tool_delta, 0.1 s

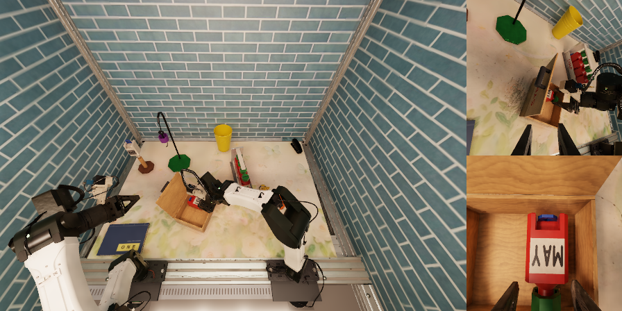R -139 738 321, -50 85 16, 31 1 95, 56. L -345 531 241, 42 57 71, 81 -58 -1, 26. Camera 801, 1 77 64, 100 -1 0

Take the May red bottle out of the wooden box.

R502502514498502502499 L500500500500500500500
